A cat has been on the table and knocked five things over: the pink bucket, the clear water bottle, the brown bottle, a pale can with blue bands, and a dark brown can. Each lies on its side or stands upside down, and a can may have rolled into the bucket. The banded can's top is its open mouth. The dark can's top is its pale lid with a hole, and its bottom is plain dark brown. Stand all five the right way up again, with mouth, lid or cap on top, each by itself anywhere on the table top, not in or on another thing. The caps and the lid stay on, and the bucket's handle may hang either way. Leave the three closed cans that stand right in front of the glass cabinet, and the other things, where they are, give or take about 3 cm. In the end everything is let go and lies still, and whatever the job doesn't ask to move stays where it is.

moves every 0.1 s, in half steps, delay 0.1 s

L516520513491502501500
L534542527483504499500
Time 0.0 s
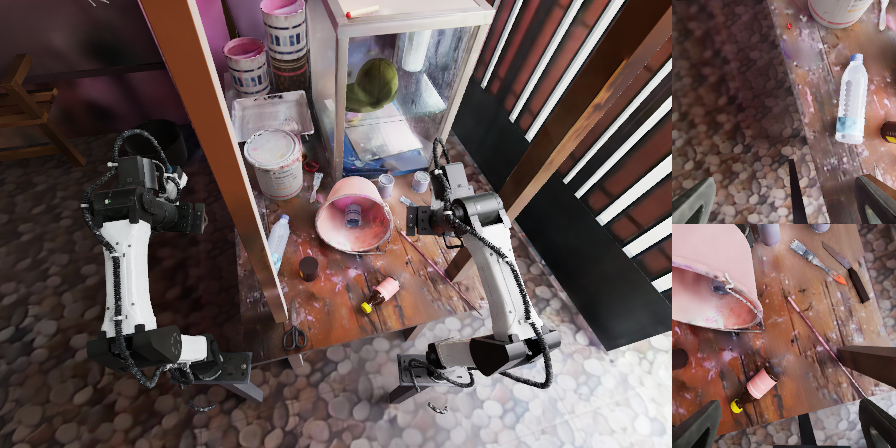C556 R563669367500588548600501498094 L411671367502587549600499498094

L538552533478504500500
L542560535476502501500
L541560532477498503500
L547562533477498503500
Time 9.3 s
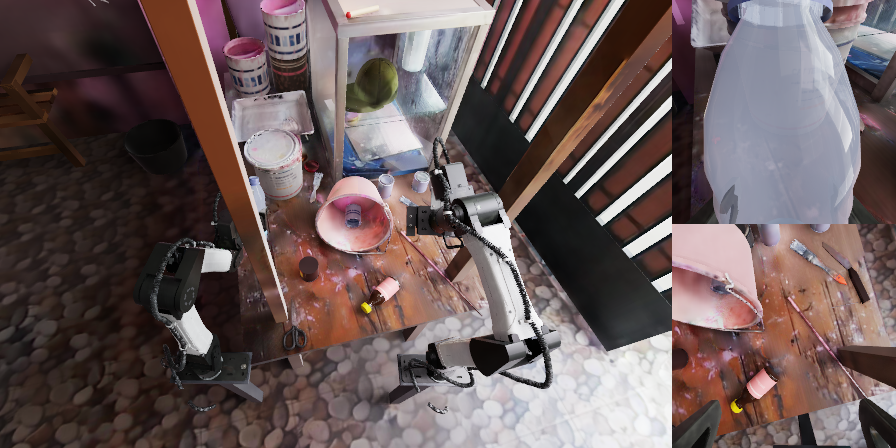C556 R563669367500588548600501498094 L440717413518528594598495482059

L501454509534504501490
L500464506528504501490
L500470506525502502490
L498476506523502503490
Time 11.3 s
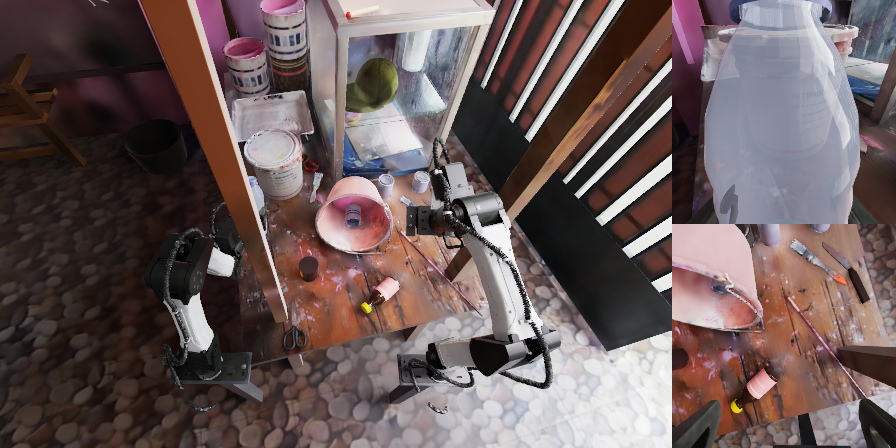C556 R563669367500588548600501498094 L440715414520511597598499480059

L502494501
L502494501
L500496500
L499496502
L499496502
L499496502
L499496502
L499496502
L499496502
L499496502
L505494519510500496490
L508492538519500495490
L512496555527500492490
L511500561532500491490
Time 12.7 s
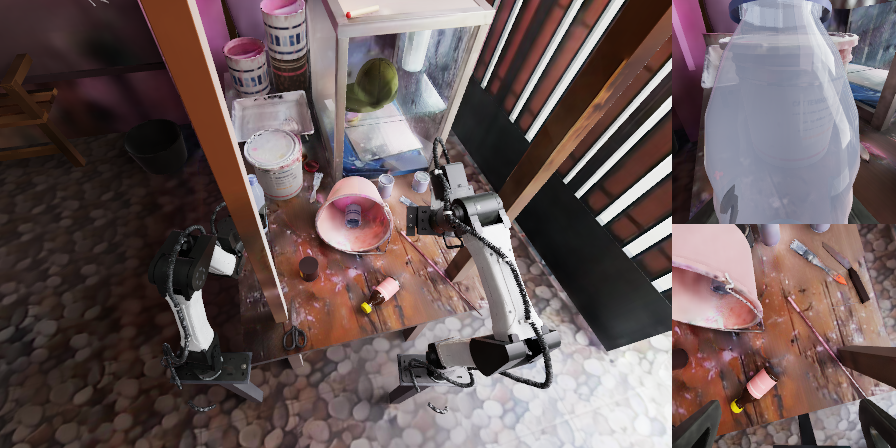C556 R563669367500588548600501498094 L440714417520506598598499480059

L509502541527500492490
L506510522518500494490
L504512506509500495490
L505512504
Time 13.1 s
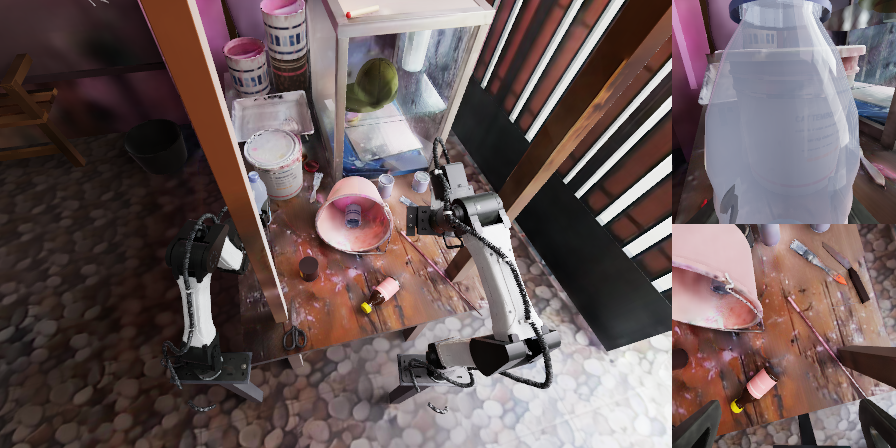C556 R563669367500588548600501498094 L441715424520493598598500480059

L504512506500500496536
L504512506499500497536
L504512506499500497530
L504514506
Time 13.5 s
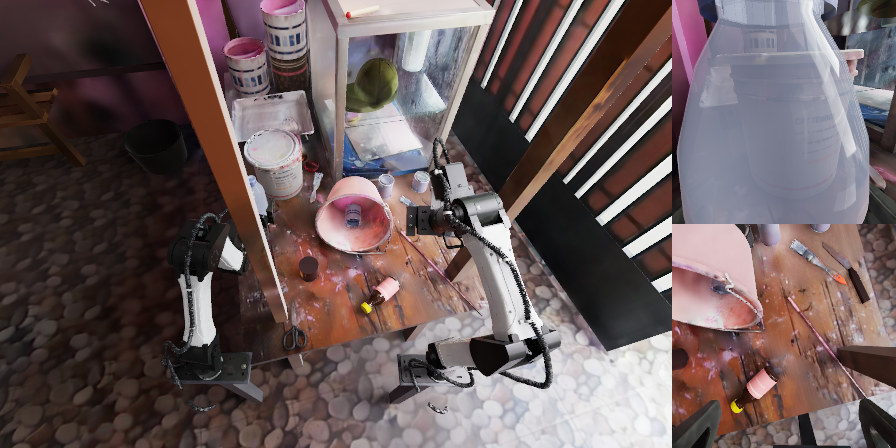C556 R563669367500588548600501498094 L441715424520491598598500480093

L505514504
L504510502
L499504502
R475518503506494502500 L494490482
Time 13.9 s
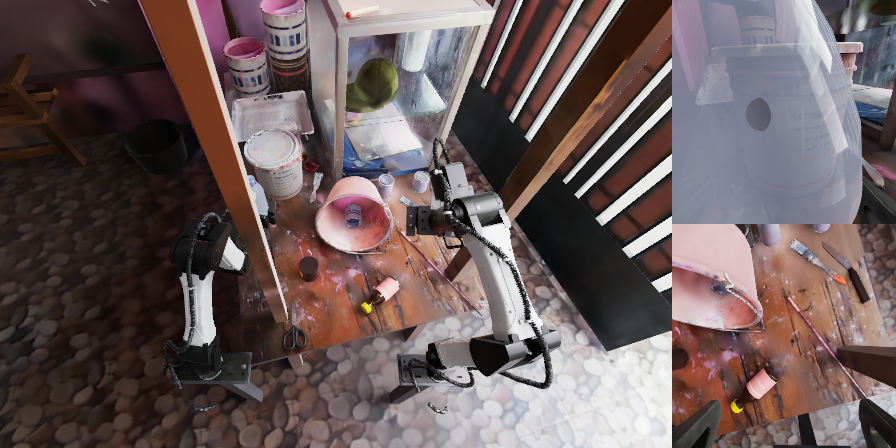C556 R563669367500588548600501498094 L442717424520492598598499480093

R450536505514486504500 L489480463
R441538506517484505500 L488474452
R435526510527484509500 L483452441498500499500
R434516518534486512500 L479432441500498500500
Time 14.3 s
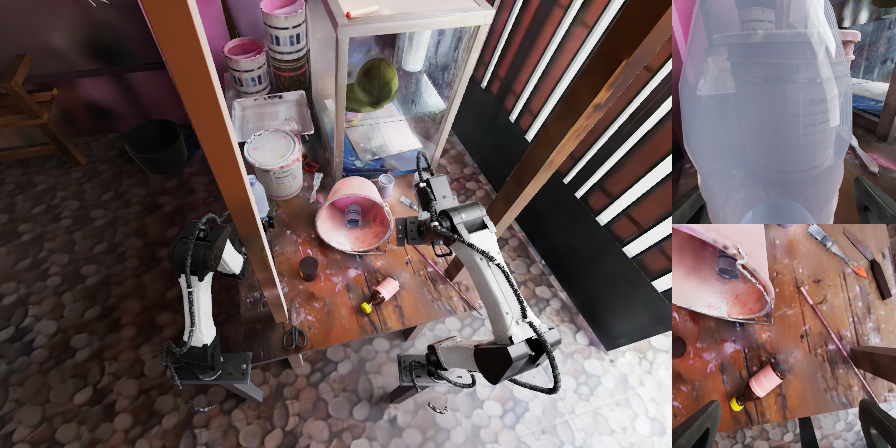C556 R557679366496589546600501506094 L441718420520495598598498480093

R430524517534486512500 L476432438496498500500
R448506520530492510500 L482462454491500501500
R450506522532494511500 L481490468481500503500
R446508521534492512500 L479508476472498504500
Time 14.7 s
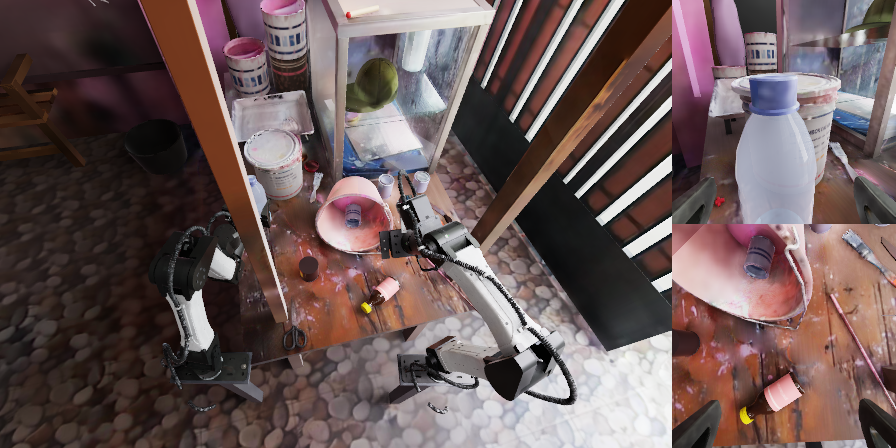C556 R547687365488584552599504516094 L440705413520490598598498480093

R434524512534488512500 L476510475467498506500
R450506516528492510500 L482508475472500504500
R448502520531494513500 L480514474471500503500
R444504520535492515500 L481524473465500505500
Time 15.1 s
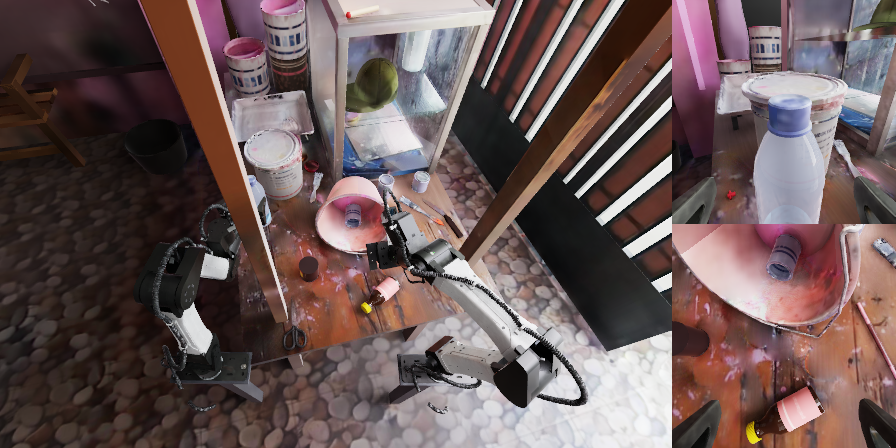C556 R539695364482580557597504525094 L437701411518497598598498482093

R434520512535490515500 L480518470465500505500
R431522510534488516500 L480506466465500505500
R427514515538488518500 L480504466464500504500
R432502517537490520500 L483506469465502505500
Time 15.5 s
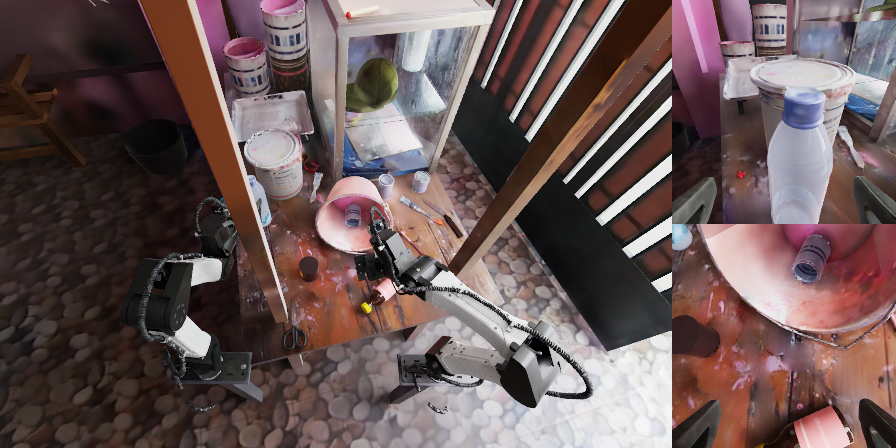C556 R530705362474574562594504534094 L434700408515509598599497485093

R428502516539490521500 L481498466466502503500
R424506516539490521500 L481496462464502504500
R435504516532492517500 L485498463468504504500
R433504516532490517500 L485490459466504503500
